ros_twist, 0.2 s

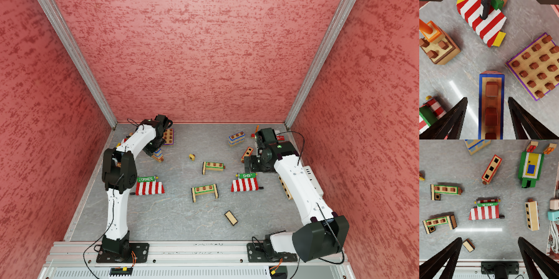R 287 -256 199, 32 0 -95, 0 -100 0, 93. L 472 259 82, 21 36 -91, 83 -55 -2, 68. Camera -122 -36 893, 63 -1 -77, -1 -100 1

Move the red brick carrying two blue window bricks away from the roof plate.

right_twist: {linear: {x: 0.000, y: 0.000, z: 0.000}, angular: {x: 0.00, y: 0.00, z: 0.00}}
right_gripper: {position: 0.093}
left_twist: {linear: {x: 0.007, y: 0.008, z: -0.022}, angular: {x: 0.00, y: 0.00, z: 0.00}}
left_gripper: {position: 0.067}
